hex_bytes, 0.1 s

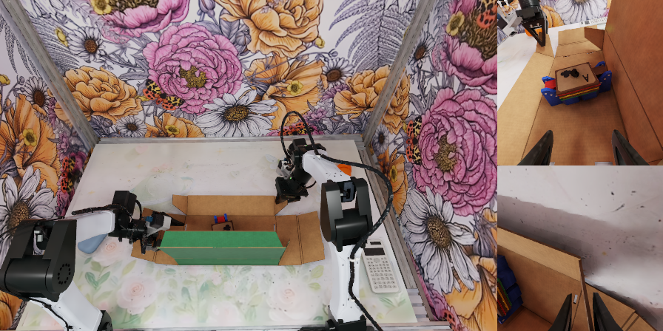R 106 842 533, -37 93 -5, 91 37 16, 21. L -213 807 394, 93 36 5, -1 15 -99, 55. Camera 897, 0 77 63, 100 0 0

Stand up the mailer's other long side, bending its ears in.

807800802800800800C9480080080080080080064F
